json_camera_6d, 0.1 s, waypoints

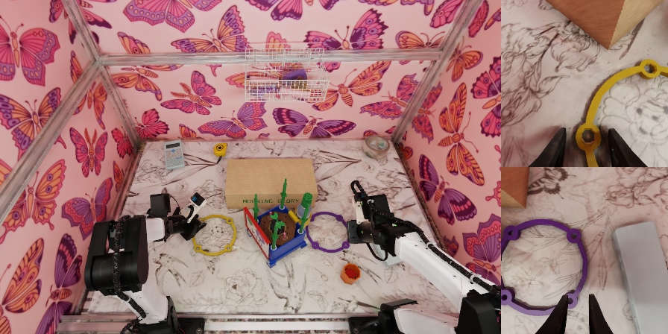R 334 204 877, -2 18 98, 100 -2 2, 22. L -181 191 969, 50 6 86, 71 54 -45, 42. Camera 880, -1 -64 -77
{"right": {"position": [0.334, 0.204, 0.877], "rotation": [-0.026, -0.983, 0.182, 0.999, -0.022, 0.023], "gripper": 0.022}, "left": {"position": [-0.181, 0.191, 0.969], "rotation": [0.488, -0.842, -0.228, 0.713, 0.536, -0.453], "gripper": 0.042}}

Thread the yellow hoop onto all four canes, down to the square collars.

{"right": {"position": [0.341, 0.206, 0.882], "rotation": [-0.008, -0.977, 0.213, 1.000, -0.011, -0.011], "gripper": 0.023}, "left": {"position": [-0.181, 0.191, 0.969], "rotation": [0.483, -0.843, -0.237, 0.707, 0.535, -0.463], "gripper": 0.000}}
